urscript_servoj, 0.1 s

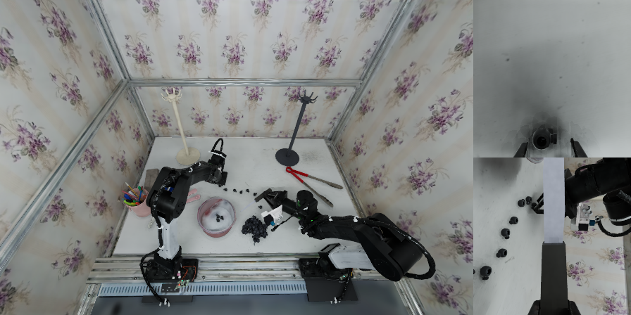R joints 30 76 13 47 -21 -94, 263 -78 126, 59 77 -24, 16 17 97, 17. L joints -24 112 70 -23 -5 -10, 412 139 29, 42 -10 -90, -21 -98 0, 31. Camera -159 62 874, 65 -1 -76, -1 -100 1
servoj([0.5210, 1.3211, 0.2254, 0.8279, -0.3748, -1.6345]) # right
rq_move(208) # right
servoj([-0.4107, 1.9487, 1.2214, -0.4018, -0.0790, -0.1725]) # left
rq_move(169) # left

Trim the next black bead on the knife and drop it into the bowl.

rq_move(255) # right
servoj([-0.3987, 1.9800, 1.2215, -0.3982, -0.0839, -0.1760]) # left
